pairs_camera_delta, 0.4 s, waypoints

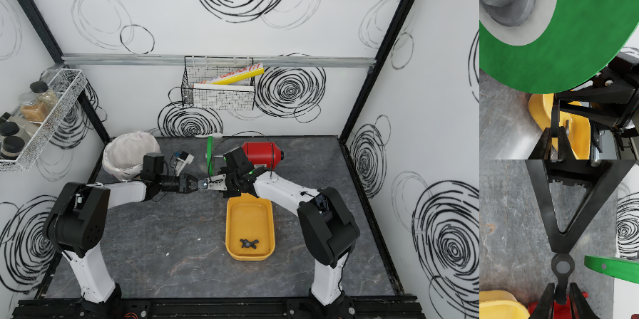R -74 85 899, -54 15 83, -10 -99 11, 17. L -128 90 892, 94 7 33, 34 -15 -93, 8. Camera 883, 1 -64 -76

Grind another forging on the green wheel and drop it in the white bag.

R: position x=-6 y=-16 z=+14 rotation rx=-2.6 ry=-0.1 rz=+2.1 grip=-17 | L: position x=-6 y=-18 z=+14 rotation rx=-0.8 ry=-0.9 rz=-1.2 grip=-8
